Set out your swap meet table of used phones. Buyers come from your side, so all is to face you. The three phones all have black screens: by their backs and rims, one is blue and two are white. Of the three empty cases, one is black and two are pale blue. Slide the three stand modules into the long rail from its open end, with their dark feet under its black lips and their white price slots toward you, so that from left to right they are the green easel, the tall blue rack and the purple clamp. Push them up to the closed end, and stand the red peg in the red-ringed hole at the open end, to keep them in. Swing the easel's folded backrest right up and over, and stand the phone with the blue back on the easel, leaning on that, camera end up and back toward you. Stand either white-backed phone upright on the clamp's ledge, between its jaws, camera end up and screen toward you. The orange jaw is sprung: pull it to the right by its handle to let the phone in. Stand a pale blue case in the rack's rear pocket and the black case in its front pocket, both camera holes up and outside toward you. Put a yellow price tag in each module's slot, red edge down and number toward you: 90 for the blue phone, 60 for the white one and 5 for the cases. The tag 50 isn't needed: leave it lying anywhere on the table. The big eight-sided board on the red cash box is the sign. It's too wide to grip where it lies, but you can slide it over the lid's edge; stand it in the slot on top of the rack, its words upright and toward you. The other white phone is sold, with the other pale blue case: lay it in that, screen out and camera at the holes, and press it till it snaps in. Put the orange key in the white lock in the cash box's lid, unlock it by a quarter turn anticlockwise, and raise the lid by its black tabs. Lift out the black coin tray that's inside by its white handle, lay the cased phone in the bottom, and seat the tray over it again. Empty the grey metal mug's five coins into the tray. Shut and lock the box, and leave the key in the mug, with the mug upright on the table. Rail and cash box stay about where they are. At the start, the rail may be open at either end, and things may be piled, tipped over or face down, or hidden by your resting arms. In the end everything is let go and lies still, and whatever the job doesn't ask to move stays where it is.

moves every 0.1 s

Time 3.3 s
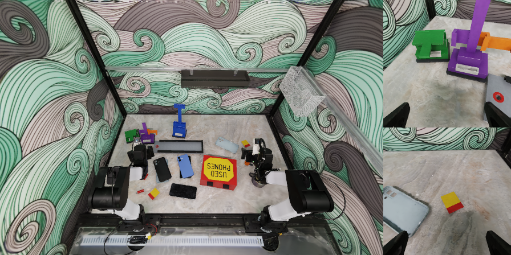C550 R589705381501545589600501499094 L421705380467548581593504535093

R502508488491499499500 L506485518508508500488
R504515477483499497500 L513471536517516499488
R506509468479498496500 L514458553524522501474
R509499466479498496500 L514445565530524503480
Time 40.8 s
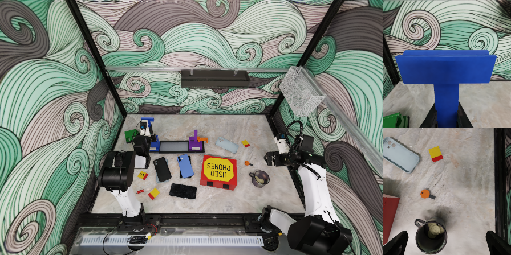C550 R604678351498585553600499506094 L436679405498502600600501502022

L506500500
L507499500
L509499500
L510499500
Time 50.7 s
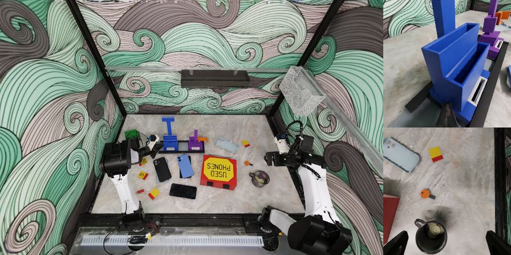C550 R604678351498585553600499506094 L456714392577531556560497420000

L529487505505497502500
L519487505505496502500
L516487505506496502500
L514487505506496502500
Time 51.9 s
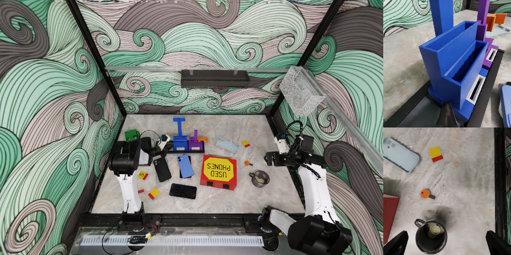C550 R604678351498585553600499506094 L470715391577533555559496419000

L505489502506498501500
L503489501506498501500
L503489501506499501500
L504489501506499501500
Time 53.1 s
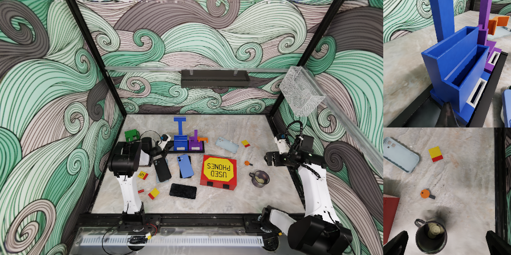C550 R604678351498585553600499506094 L471713392575532558562500421000

L502497500
L502498500
L502498500
L486499497496500500500
L470501494491499500500
L450503497481487502514
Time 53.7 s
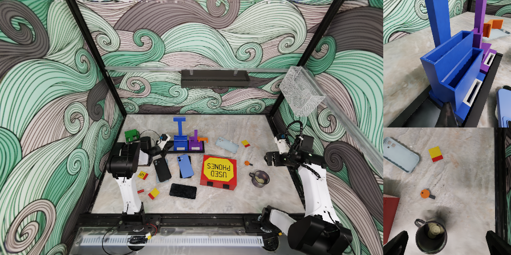C550 R604678351498585553600499506094 L469710391576532557561498420002

L432511503472474504508
L416514507464460508511
L407517507458452510505
L401516506457447511514
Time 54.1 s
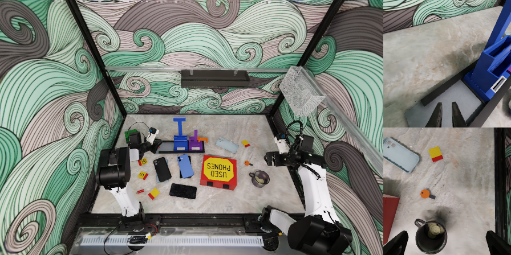C550 R604678351498585553600499506094 L449705396555549568582486444016

L397514503457445512510
L395514499459444513513
L393513495460443514509
L394511499466445515515
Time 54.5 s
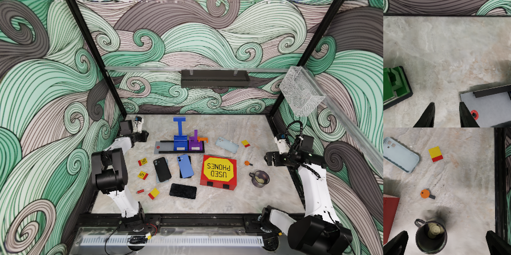C550 R604678351498585553600499506094 L424697404515570570599487491034

L396513504470447515511
L415529505476459511529
L433538503482469507524
L454542495486480504532
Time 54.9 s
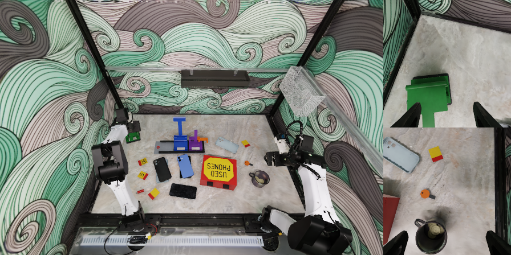C550 R604678351498585553600499506094 L405695413488577563597495524070

L466538493490486503520
L473533490491490503518
L475530489491492503508
L475528488491492503500
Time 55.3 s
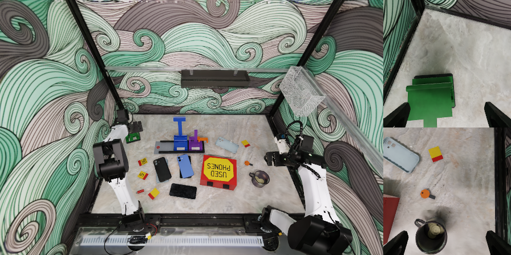C550 R604678351498585553600499506094 L404698413486578561596496527092

L476529488491492503500
L476528488491492503500
L476527488491492503500
L476527487491492503500
L476527487491492503500
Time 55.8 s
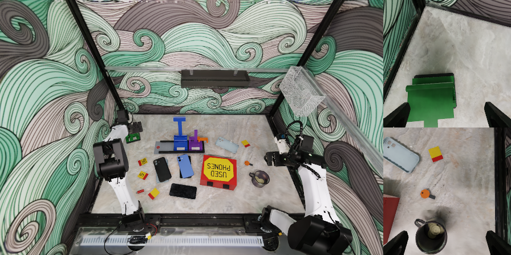C550 R604678351498585553600499506094 L403701413485579560596496529092

L479523488492493502500
L485515491494495502500
L493506494497497501500
L499500497
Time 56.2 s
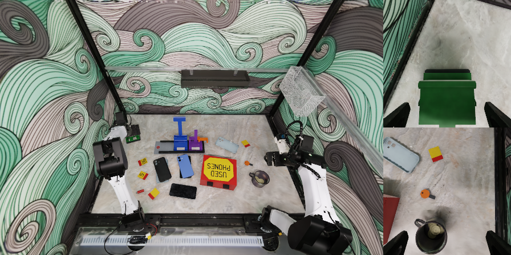C550 R604678351498585553600499506094 L398706410480582554594500534092

hold
L502499499
L502499500
L502498500
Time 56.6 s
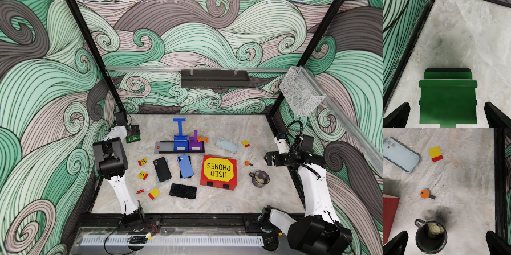C550 R604678351498585553600499506094 L398706410480582554594500534092

L501498500
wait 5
L499506504
L498513507
L498517509
L497521510500501500500
L497518510
L497514510
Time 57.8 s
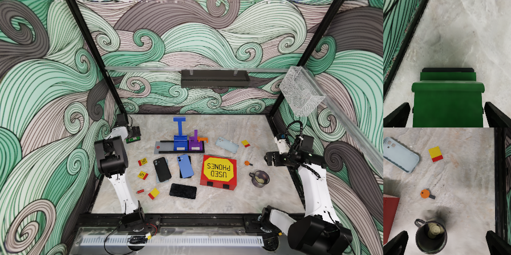C550 R604678351498585553600499506094 L398711411481583552594500534092

L497509512
L497508513503501501500
L497509513503501501500
L497510513503501501500
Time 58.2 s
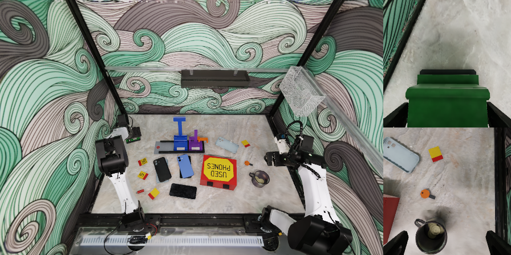C550 R604678351498585553600499506094 L397714412481583552594500534092

L497508512503501501500
L498505510
L498502509
L498501509
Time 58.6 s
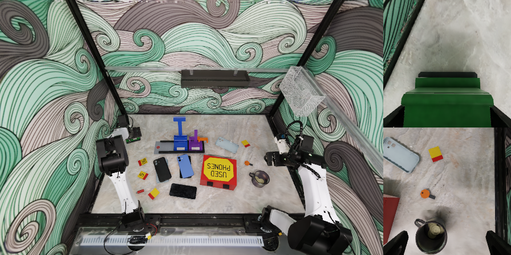C550 R604678351498585553600499506094 L397715413480583553594500534092

L498502508
L498502507
L499502506
L499501505
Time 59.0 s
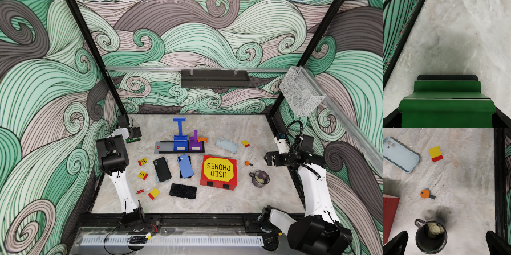C550 R604678351498585553600499506094 L397716414480582553594500534092

L500500503
L500499502
hold
hold
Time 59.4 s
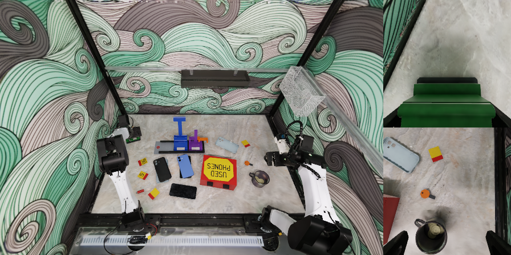C550 R604678351498585553600499506094 L397716415480582554594501534092

hold
L500500500500500500460
L500500500500500500460
L500500500500500500460
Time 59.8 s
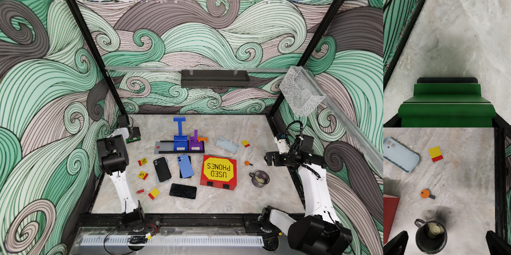C550 R604678351498585553600499506094 L397716415480582554594501534080

L500500500500500500460
L500500500500500500460
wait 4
L502492496498500499490
L504485492496501498490
L508470494498502499490
